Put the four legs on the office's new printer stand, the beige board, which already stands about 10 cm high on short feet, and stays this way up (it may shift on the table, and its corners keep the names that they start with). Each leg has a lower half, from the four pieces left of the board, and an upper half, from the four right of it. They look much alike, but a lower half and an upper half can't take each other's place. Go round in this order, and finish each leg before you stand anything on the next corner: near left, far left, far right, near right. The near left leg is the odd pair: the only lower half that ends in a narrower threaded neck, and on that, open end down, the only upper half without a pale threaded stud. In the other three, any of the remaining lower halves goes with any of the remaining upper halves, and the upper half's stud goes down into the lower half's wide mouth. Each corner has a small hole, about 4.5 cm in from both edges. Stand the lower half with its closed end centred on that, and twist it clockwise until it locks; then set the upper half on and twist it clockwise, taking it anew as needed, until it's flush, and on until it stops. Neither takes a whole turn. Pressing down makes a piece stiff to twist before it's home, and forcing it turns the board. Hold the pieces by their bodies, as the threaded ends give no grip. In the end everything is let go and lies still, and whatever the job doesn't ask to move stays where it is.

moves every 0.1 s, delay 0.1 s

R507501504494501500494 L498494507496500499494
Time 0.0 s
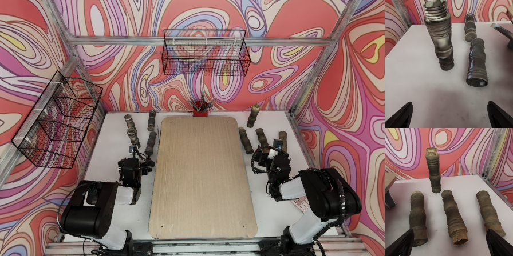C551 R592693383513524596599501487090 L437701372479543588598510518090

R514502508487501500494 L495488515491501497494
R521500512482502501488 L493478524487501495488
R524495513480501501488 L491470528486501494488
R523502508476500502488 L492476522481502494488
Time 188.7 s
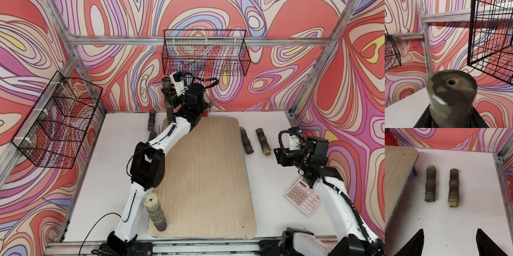C551 R597673367491563577599501512065 L472637424423499563563499577037

hold
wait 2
L500501501500505500500
L500503502501509500500
L501504502501515500500
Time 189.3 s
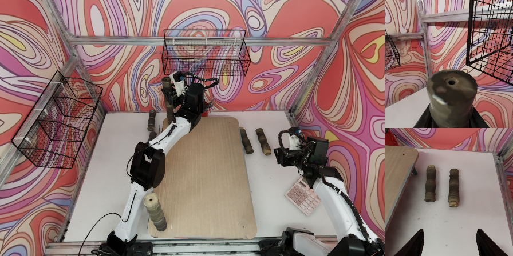C551 R597673367491563577599501512065 L472637424424499565565499576037

L502505503501520500500
L503506505500524501500
L504507506500525501500
L504507506500526502500
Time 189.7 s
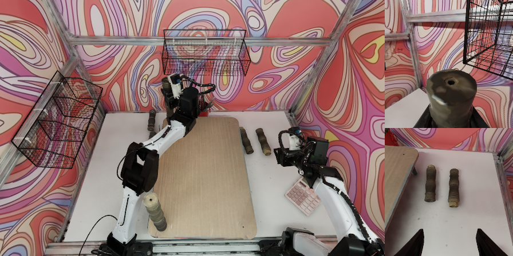C551 R597673367491563577599501512065 L472637424439499580580498561037

L505507506500526502500
L505507506499526502500
L506506506499526502500
L505506505499527502500
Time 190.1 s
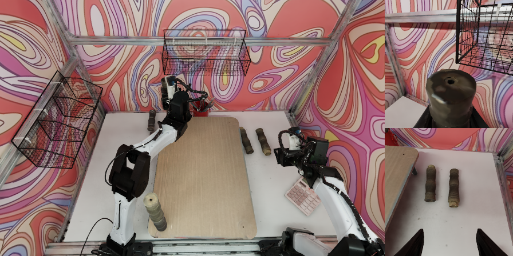C551 R597673367491563577599501512065 L473637425460498592592498540037

L506506504499527501500
L505506503499520501500
L504506502499512501500
L503507500499507501500
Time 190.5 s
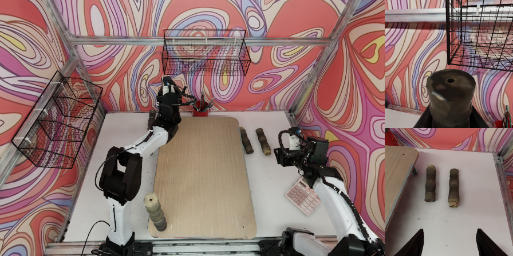C551 R597673367491563577599501512065 L473637426478498598598499522037

L503507499499505500500
L503507499499504500500
L503507499499504500500
L502506499499503500500
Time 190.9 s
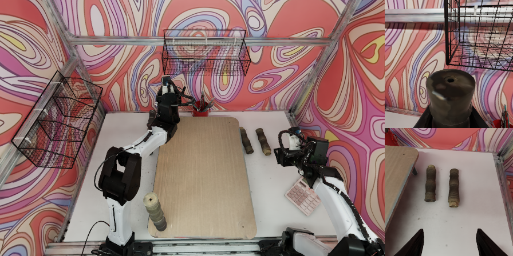C551 R597673367491563577599501512065 L473637426480497598598499520036

L502507499
L502507499
L501506500
L499506500
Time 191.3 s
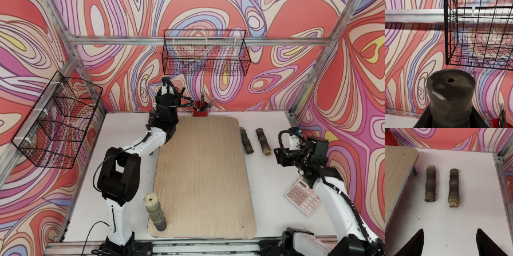C551 R597673367491563577599501512065 L473637425482497598598498518036

L499506500
L499506501
L499506501
L499506500
L499506500
L500506501498504501500
L500506501498508501500
L502505501498515502500
L504505502499520503500
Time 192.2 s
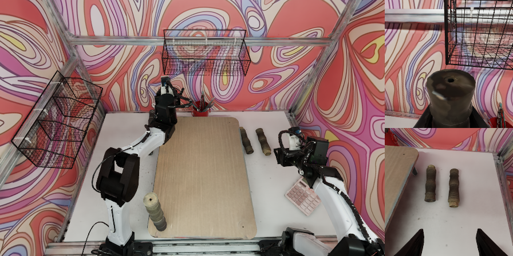C551 R597673367491563577599501512065 L473637425488497599599497512036

L505505502499523503500
L505505502499524504500
L505505501499524504500
L504505501499525504500
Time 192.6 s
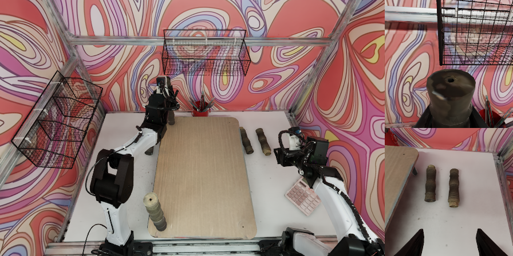C551 R597673367491563577599501512065 L474637425509496600600497491036

L504505501499525504500
L504505500500525505500
L504505500500525505500
L503505501500525505500
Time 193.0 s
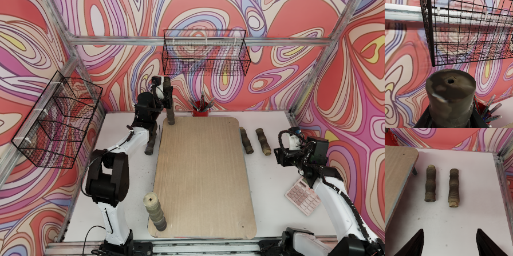C551 R597673367491563577599501512065 L475637425536497593593497464036

L502505503500517505500
L502504503501510504500
L501504504501504504500
L500503504502503504500
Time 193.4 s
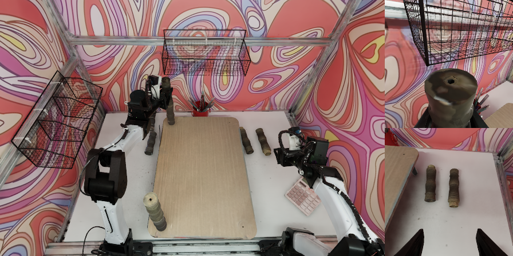C551 R597673367491563577599501512065 L475637424548498588588497452036

L500503505502502504500
L500503505502502503500
L500503504502501503500
L499503503501500503500
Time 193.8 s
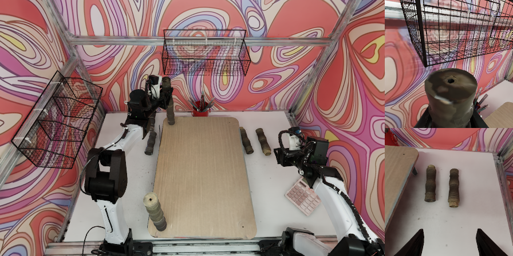C551 R597673367491563577599501512065 L476637425550497586586498450036

L498503503
L497503503
L497503502
L497503502
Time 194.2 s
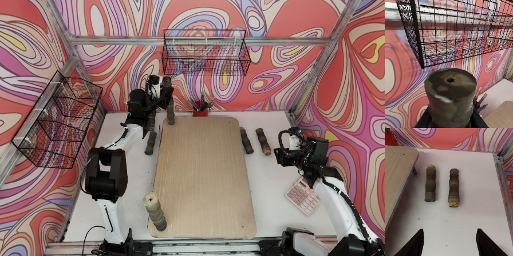C551 R597673367491563577599501512065 L476637425551497586586500449036

L497503502
L497503502
L497503502
L497503502
L497503502
L498503501500503501500
L499503501500508501500
L500504500500516502500
L502505498500523502500
L503505495499527502500
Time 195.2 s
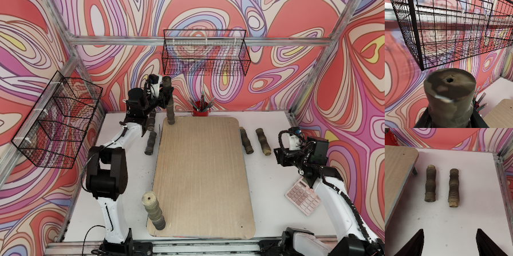C551 R597673367491563577599501512065 L476637426559497580581501441037

L504506492499529502500
L503506490498522501507
L502505490498515501500
L500505491498509500500
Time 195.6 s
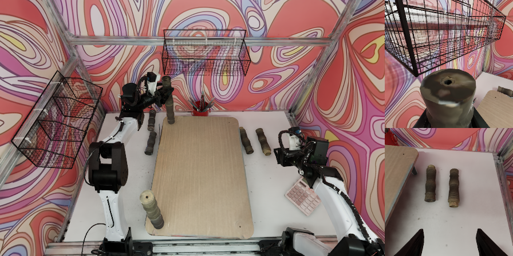C551 R597673367491563577599501512065 L477638426574497567567503426037

L500505494497506500500
L500505495497504499500
L500505496497503499500
L500504497497503499500
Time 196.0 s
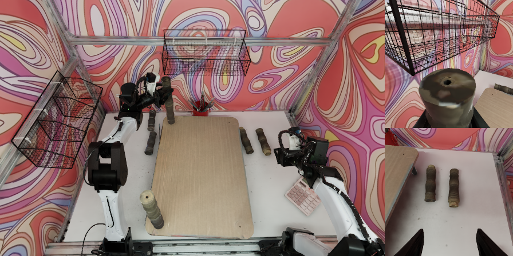C551 R597673367491563577599501512065 L477638425576497565565504424037

L500504497497502499500
L501504498497502499500
L501504498497501499500
L501504498497501499500
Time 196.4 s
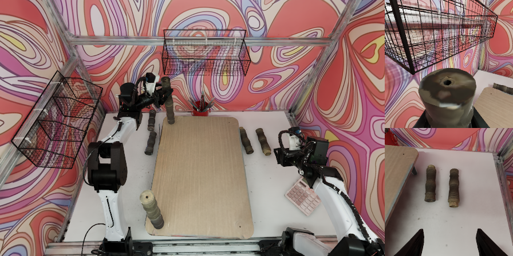C551 R597673367491563577599501512065 L477638424577497564564504423037

L501504499497501499500
L501504498497501499500
L501504499497501499500
L501504499497501499500
L501504499497501499500
L501504499497501499500
L500502500497501499504
L500500501497501499500
L500500501497501499529
L500500500497501499529
L500493499500500499518
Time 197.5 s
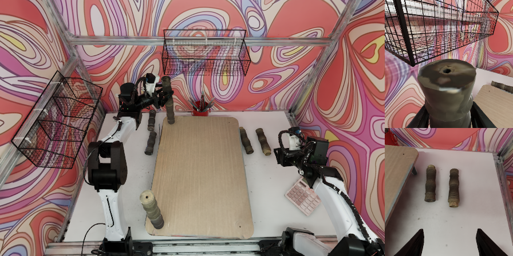C551 R597673367491563577599501512065 L475646426577504563563496423064

L505470495508500498500
L507455493513500498500
L507452493515500498500
L497453486514500498500
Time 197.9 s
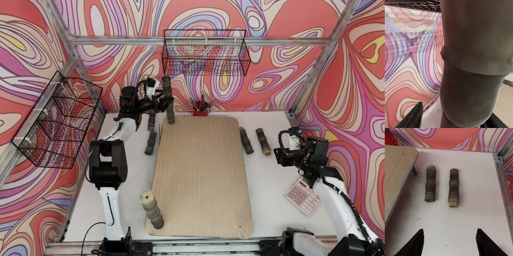C551 R597673367491563577599501512065 L475650426577508563563492423065

L486454479514500498500
L477460471512499499500
L469467470511499499500
L469480472505493501500
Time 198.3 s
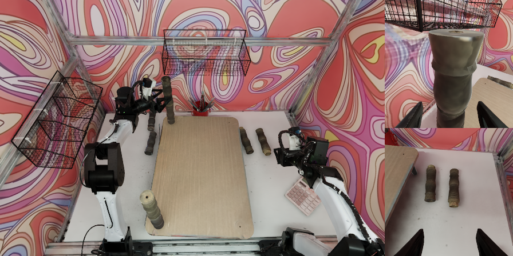C551 R597673367491563577599501512065 L469645420577505564564495423065

L474490474499489503500
L480500475495487504494
L480507478493486505494
L479518481491486505494
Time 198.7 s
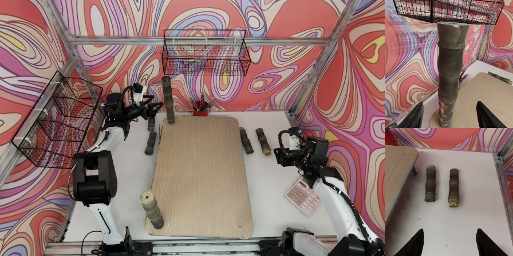C551 R597673367491563577599501512065 L463647411571512570571490430060

L477526484489487505500
L479529485488488506500
L480528484488488506500
L481526483489489506500
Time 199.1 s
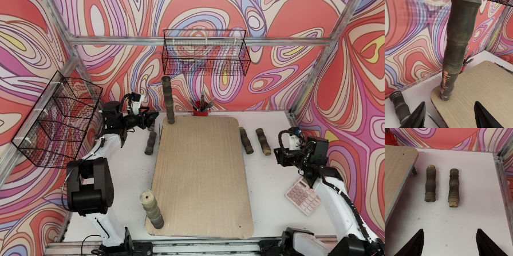C551 R597673367491563577599501512065 L458659405562528574579482441058

L481526483490489506500
L480526484490489507500
L480528484489489507500
L480527484489488507500
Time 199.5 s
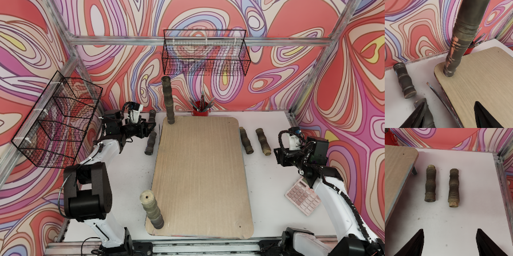C551 R597673367491563577599501512065 L454670399555541573584477450058

L480528484489488508500
L480529484489487508500
L480529485489486509500
L481531486488485510500
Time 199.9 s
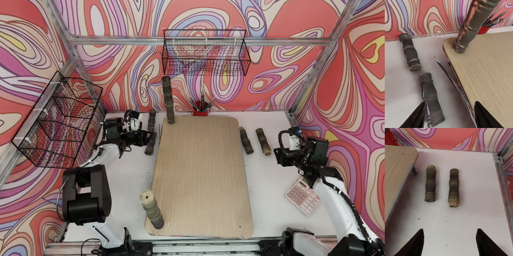C551 R597673367491563577599501512065 L449683392543558570590475465058

L482531487488485510500
L487529489489485510500
L492527491490486509500
L495523493491488507500
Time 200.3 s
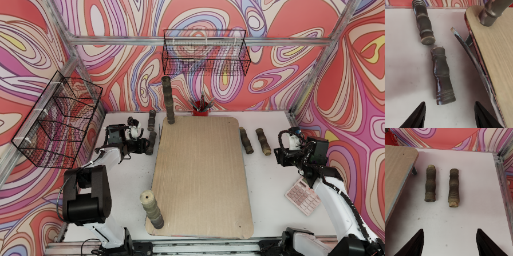C551 R597673367491563577599501512065 L445694387528571564596480480058

L495514498495491505500
L495514499495492503500
L498516500495493502500
L501518499495494501500
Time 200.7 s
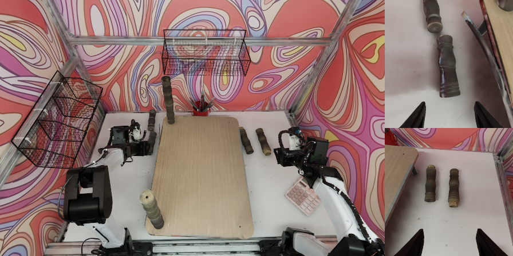C551 R597673367491563577599501512065 L444698385521576561598482488058

L502517500495495501500
L501514500496496500500
L501513501497496500500
L502513501497496500500
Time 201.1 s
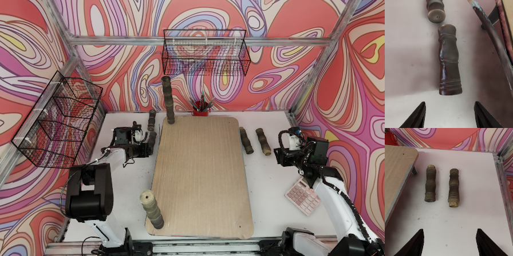C551 R597673367491563577599501512065 L444702384520579558598482491058

L502512502497496501500
L502510502498497501500
L501507503499497501500
L500504504
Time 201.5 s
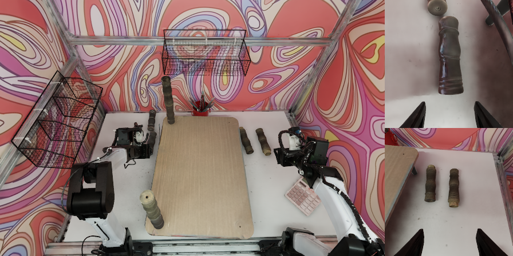C551 R597673367491563577599501512065 L445704384519581556598482494058

L501503504
L501503504
L501503504
L501502504
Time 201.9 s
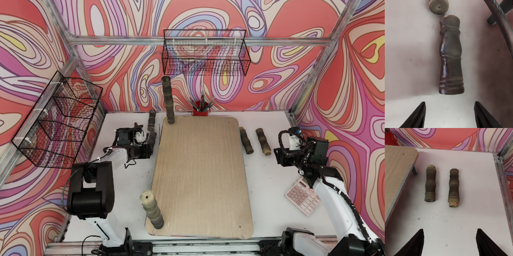C551 R597673367491563577599501512065 L445705384518581555598482495058

L500500504
L500498504
L500497504
L500498503
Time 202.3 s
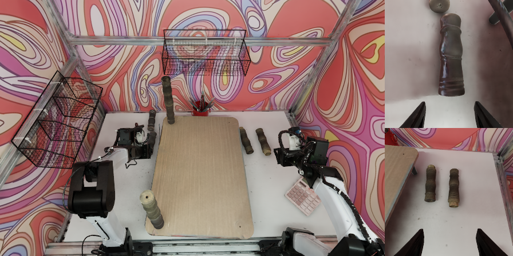C551 R597673367491563577599501512065 L445705384517581556598482496058

hold
hold
hold
hold
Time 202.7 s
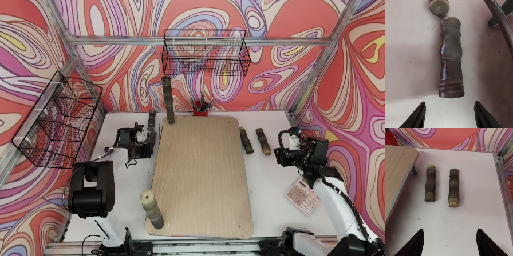C551 R597673367491563577599501511065 L445705385517581557598482495058

L503509504
L505516507
L505516507
L503513508
L501508510
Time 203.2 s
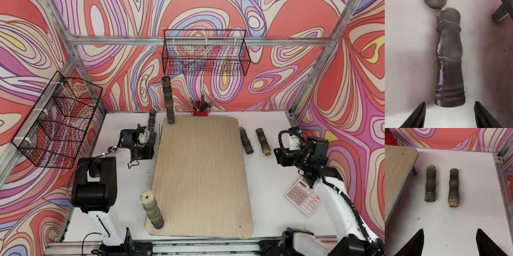C551 R597673367491563577599501511065 L447710386518582555598482495058

L501507511
L502506510
L501501510
L501499511
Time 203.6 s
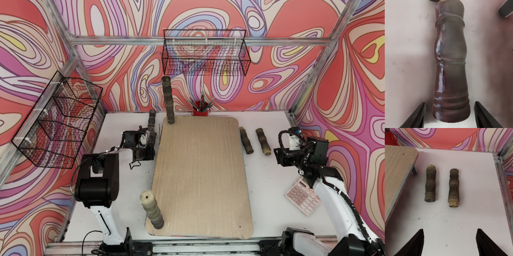C551 R597673367491563577599501511065 L447715387518582554598482495058

L500498512503499500500
L501500512
L501500512
L501500509
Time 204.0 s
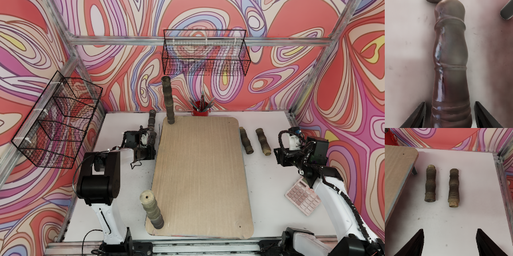C551 R597673367491563577599501511065 L447715389517581556598482495058

L500500506
L500500503500500499494
L500500502499500499494
L500500502499500500488
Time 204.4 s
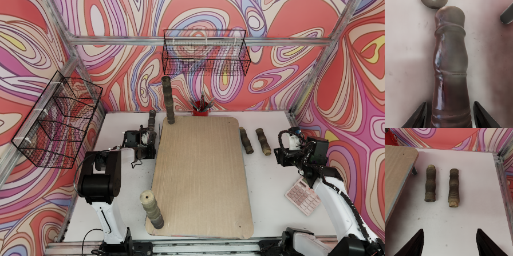C551 R597673367491563577599501511065 L447716390517580557598483495052

L500500502499500500488
L500499500499500499488
L500499499499500499488
L500499499499500500488
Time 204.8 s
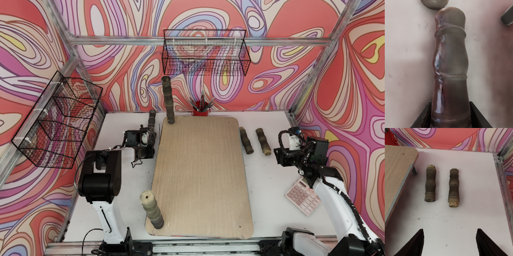C551 R597673367491563577599501511065 L447716391517581557598483496042

L500499499499500500494
L500499499500500500494
L500499499500500500494
L500499499500500500504
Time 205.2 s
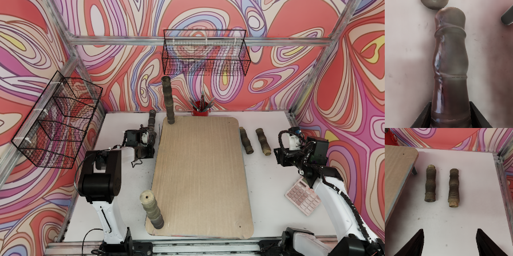C551 R597673367491563577599501511065 L447716391517581556598483496041

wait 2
R489498503504495497500 L498490493
R478496505508490494500 L496480486
R468493508513486491500 L493468481500497498500
R463487510517483490500 L492458480502494496500
R463482513520483489500 L492452486503494492500
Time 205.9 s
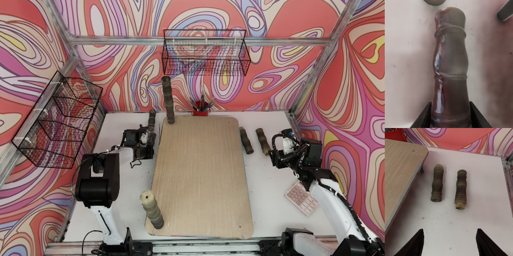C551 R588675367484560579597495524065 L447709387517582555598481497041

R464479515522483488500 L494453489502495489500
R463479515523483488500 L502455492500499487500
R463479514523483488500 L510453496500503486500
R463479514523483488500 L519448499501506485500
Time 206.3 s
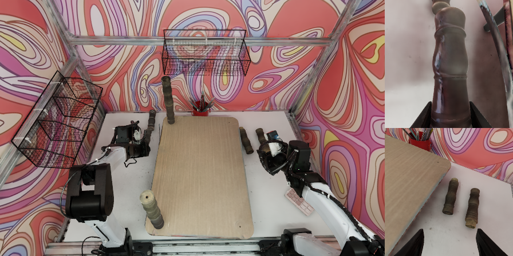C551 R576673370473548584590480540065 L446698383523581555596471502041

R462480514523483488500 L523448498501508485500
R461481513523483489500 L527451495499509485500
R460481512523483489500 L531455492498509485500
R459480511524483489500 L535458488497510485500
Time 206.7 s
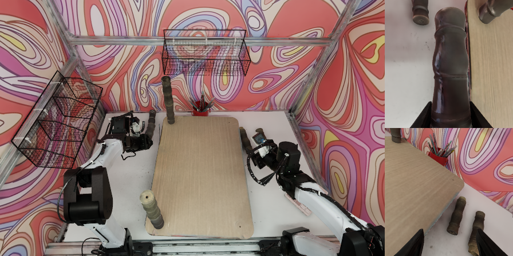C551 R565672372464539585580466550065 L451687384535578552592460497041

R458479509525482490500 L538460485496511485500
R458479508525482490500 L542461483496512485500
R457478507525482490500 L542461483496512484500
R456478506525482491500 L542463483496512483500
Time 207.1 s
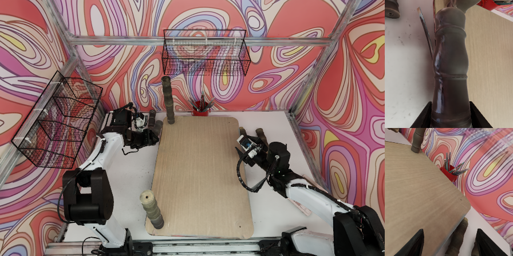C551 R553671375452528583565449555065 L461678381549575543585448493041

R455477505526482491500 L542464483496512483500
R455474505527482492500 L543466484495512483500
R455470506528482492500 L544468485495512483500
R454466506529482493500 L544470485494512483500
